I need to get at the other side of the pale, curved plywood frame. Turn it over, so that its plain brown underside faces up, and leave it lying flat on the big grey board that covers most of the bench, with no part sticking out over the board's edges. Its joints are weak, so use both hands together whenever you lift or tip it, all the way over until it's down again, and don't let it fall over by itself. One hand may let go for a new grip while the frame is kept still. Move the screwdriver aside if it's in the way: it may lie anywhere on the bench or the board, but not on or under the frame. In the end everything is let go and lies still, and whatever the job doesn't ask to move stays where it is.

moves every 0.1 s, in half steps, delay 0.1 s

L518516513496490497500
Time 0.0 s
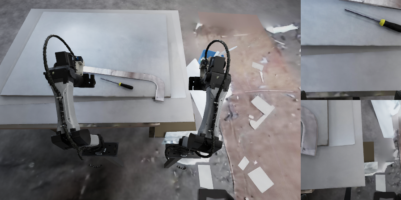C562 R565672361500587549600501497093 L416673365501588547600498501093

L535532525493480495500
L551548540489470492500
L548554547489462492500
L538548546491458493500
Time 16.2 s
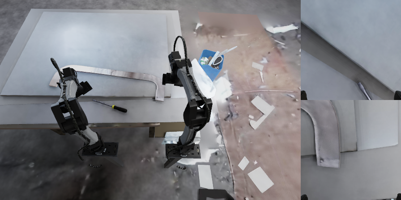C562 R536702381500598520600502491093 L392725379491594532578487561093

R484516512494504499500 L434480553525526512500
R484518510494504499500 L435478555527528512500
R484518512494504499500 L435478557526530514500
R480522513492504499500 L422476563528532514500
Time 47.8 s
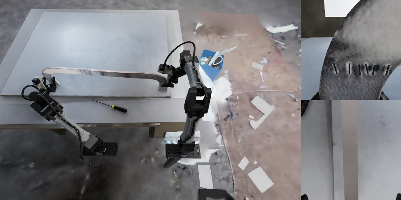C562 R521704394431572510508494600092 L332718408506487599600499494056

R492494497
R492494497
R494494497
R492494497
R494494497
R494494499
R494494499
R494494499
R494494497
R492492497
R494494497
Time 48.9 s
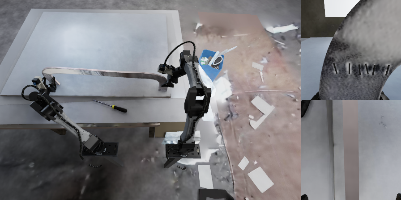C562 R521704394431572509507494600092 L332719408506487599600499494056

R494494499
R496494499
R496494499499500504460
R496496497499500504460
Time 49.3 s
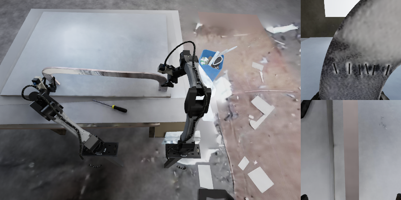C562 R521703394431572509507494600084 L332719408506487599600499494056

R496496497499500504460
R496496497499500504460
R496496497499500504460
R496498497499500504474
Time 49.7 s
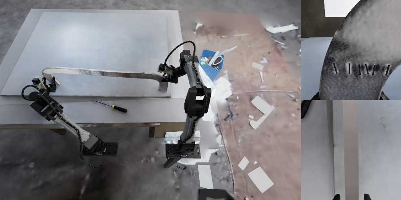C562 R521703394431571509507494600018 L332719408506487599600499494056

R496496499500500502490
R496498499500500502490
R496498499500500502490
R496502499
R496508499
R496508499 L500498500500500500538
R496508497 L498498500500500500538
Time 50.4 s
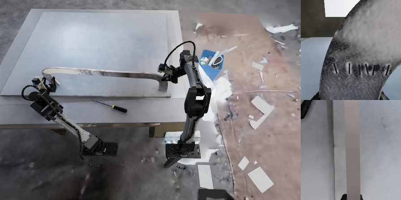C562 R521703394431571509507494600011 L332719408506487599600497494059

R496508497 L500496500501500506532
R499508496 L504486499506500527500
R499508496 L508482497509500538500
R497508495 L508480497510500544500
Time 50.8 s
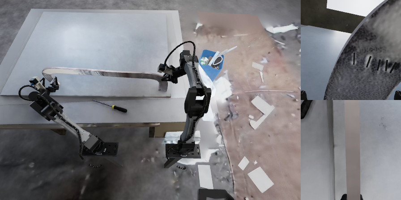C562 R521703394431571509507494600011 L331721408504490599598479494093

R497508495 L510480498509500546500
R497508495 L518466476504492543500
R497508495 L527454457500484538500
R497508495 L537432443495476536500
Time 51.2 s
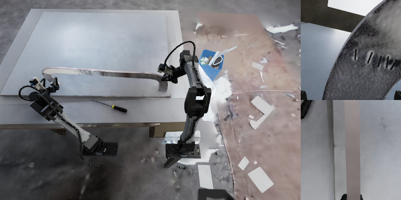C562 R521703394431571509507494600011 L333722406502493600596473496093

R498508498 L531406438494470542500
R498508498 L520412448495472546500
R496508497 L517420452490470543500
R496508497 L519434452483468536500
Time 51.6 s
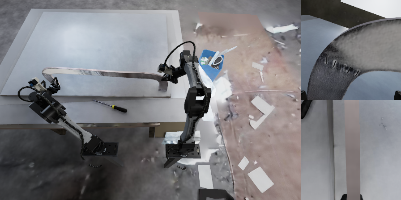C562 R521703393431571509507494600011 L339711398489499599594468510093

R498508498 L518452460483474534500
R498508498 L521436467479472533500
R496508497 L526434474475470531500
R498508498 L527456482477480531500
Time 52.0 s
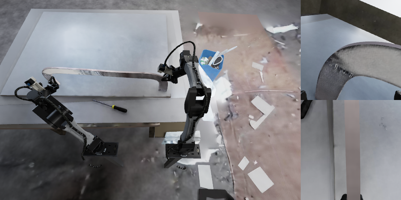C562 R521703393431571509507494600011 L341703390472509596589464529093

R496508497 L528448486476478529500
R498508498 L524454487468474524500
R498508498 L534454491463468517500
R496508497 L539438496463468515500
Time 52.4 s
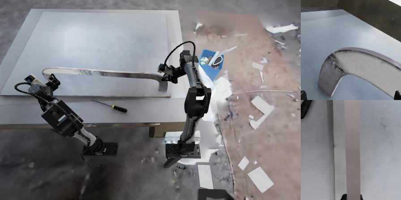C562 R521703393431571509507494600011 L347695387459520589581462545093

R496508497 L530436502464464513500
R498508498 L523442505462462509500
R498508498 L523454509459462506500
R496508497 L523462511459462504500
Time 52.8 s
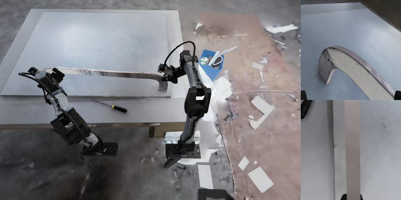C562 R521703393431571509507494600011 L356686389446535577567463564093

R496508497 L522472515457462504500
R498508498 L521484521457464502500
R498508498 L522510528454464497500
R496508497 L524526528452464495500
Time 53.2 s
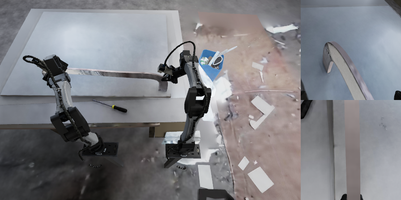C562 R521703393431571509507494600011 L363679393435549559547466581093

R496508497 L526534526453466493500
R498508498 L529540524453468491500
R498508498 L526548518457472492500
R496508497 L523552511458480494500
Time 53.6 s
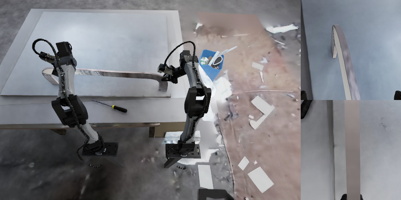C562 R521703393431571509507494600011 L369682399431563535523473593093

R496508497 L518550505462488496500
R498508498 L511538506466496499500
R498508498 L509530509470502500500
R498508498 L508526513473508502500
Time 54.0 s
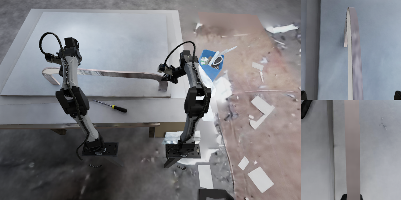C562 R521703393431571509507494600011 L372688399431570518506481598093

R496508497 L508528515473510502500
R496508497 L507528519473514502500
R498508498 L507528523475514502500
R498508498 L507528523476516500500
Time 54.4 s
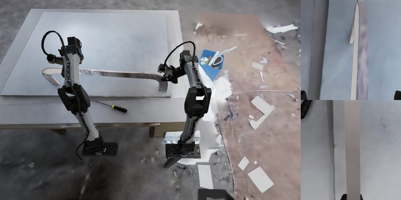C562 R521703393430571509507494600011 L373691399432573511498484599093

R498508498 L505524523475518502500
R498508498 L503518523477520503500
R496508497 L501516520479524503500
R496508497 L499514522479524505500
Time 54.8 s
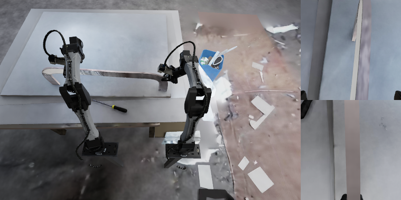C562 R521703393430571509507494600011 L374692399433574507494485599093

R498508498 L499512522479526505500
R498508498 L499512522479526505500
R498508498 L498512524481526505500
R498508498 L498512526481526505500
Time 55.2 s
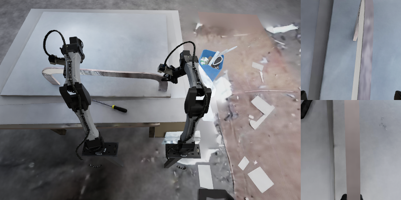C562 R521703393430571509507494600011 L374692399433574506493485599093

R498508498 L498512526481526505500
R498508498 L498512524479526505500
R498508498 L498512526479528505500
R496508497 L498512526481528505500
R496508497 L498512526481528505500
R496508497 L498512526481528505500
R498508498 L498512524479528505500
R498508498 L498514524479526505500
R498508498 L498512524479526505500
R496508497 L498512526479528505500
R496508497 L498512526481528505500
R498508498 L498512526481528505500
R498508498 L498514526481528505500
R498508498 L498514526479528505500
R496508497 L498514526479528505500
R498508498 L498514526479528505500
R498508498 L498514526479528505500
R498508498 L498514526479528505500
R498508498 L498512524481526505500
R496508497 L499506520481524505500
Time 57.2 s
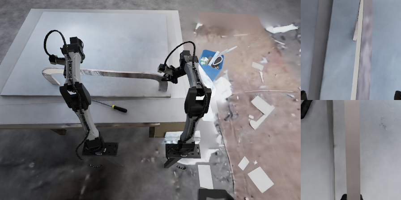C562 R521703393430571509507494600011 L374694400433574506495487599093

R498508498 L498498512483522504500
R498508498 L497494508485520504500
R498508498 L497496504483520504500
R496508497 L498496502483520504500
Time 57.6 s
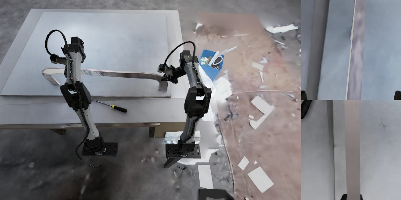C562 R521703393430571509507494600011 L375694401433574507496487599093

R498508498 L498496502483520504500
R496508497 L498496502483520504460
R498508498 L498496502485520504460
R498508498 L498496502485520504460
R498508498 L498498502483518504460
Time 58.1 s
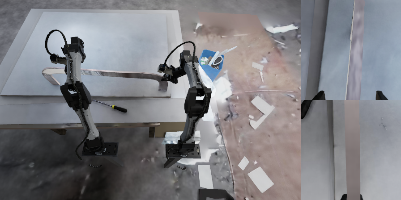C562 R521703393430571509507494600011 L375694402433574507497487599050

R498508498 L498498498483518504460
R498508498 L500498498483518504474
R496508497 L500498500486518502488
R498508498 L500498502490514502489
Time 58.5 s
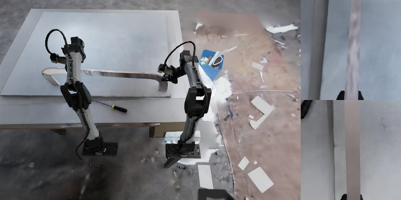C562 R521703393430571509507494600011 L374694401432573507500491600012

R498508498 L499498504492512501489
R498508498 L499498504494512501490
R498508498 L499498504494510501490
R497488495504500503490 L499478496500510502490
R497468492510500501490 L499458490504510501490
R497440495520498501490 L498430486516510500490
